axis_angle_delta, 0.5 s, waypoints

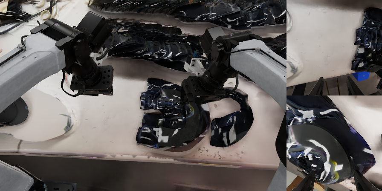R 309 -116 69, -21 28 -94, 29 -90 -33, 67. L 280 144 133, 2 -20 -98, 3 -98 20, 40. Camera 18 13 723, 41 3 -91, 11 -99 2

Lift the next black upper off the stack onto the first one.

right position: -0.8 -0.3 -1.5; rotation: 0.15 0.99 0.07 2.8
left position: 0.0 0.0 0.0; rotation: 0.54 -0.83 0.09 0.5; gripper: 4.0
